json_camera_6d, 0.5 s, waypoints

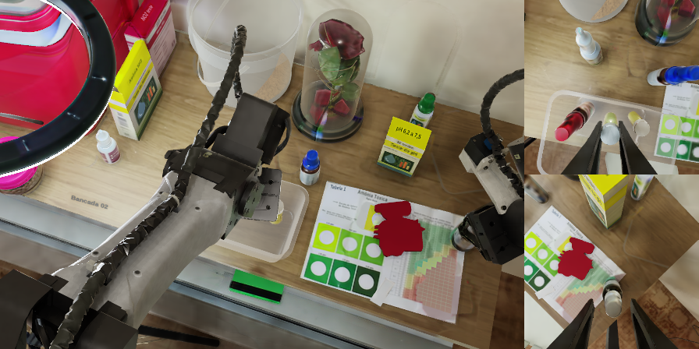R 287 63 756, -19 8 98, 90 -39 21, 48. L -24 25 787, 6 5 100, 99 11 -6, 22. Camera 777, 0 -46 -89
{"right": {"position": [0.287, 0.063, 0.756], "rotation": [-0.404, -0.915, 0.000, 0.895, -0.395, 0.207], "gripper": 0.048}, "left": {"position": [-0.024, 0.025, 0.787], "rotation": [0.111, -0.993, 0.045, 0.992, 0.108, -0.062], "gripper": 0.022}}

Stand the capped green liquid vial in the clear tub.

{"right": {"position": [0.288, 0.066, 0.765], "rotation": [-0.404, -0.915, -0.001, 0.895, -0.395, 0.206], "gripper": 0.048}, "left": {"position": [-0.023, 0.033, 0.807], "rotation": [0.110, -0.993, 0.043, 0.992, 0.107, -0.063], "gripper": 0.011}}
